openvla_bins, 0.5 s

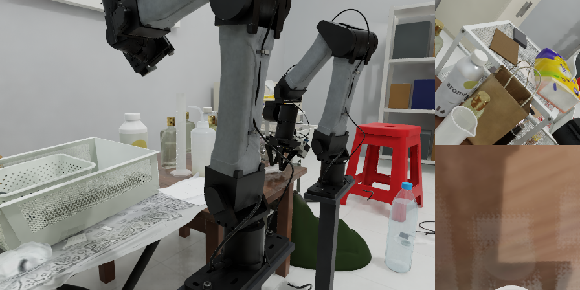R 194 67 948, -19 98 4, 49 13 -86, 41. L -143 -224 760, 27 -3 96, 79 -57 -24, 57. Camera 263, 0 -98 -19

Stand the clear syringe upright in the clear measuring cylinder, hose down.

124 85 112 155 108 133 102 128 128 128 128 128 128 157
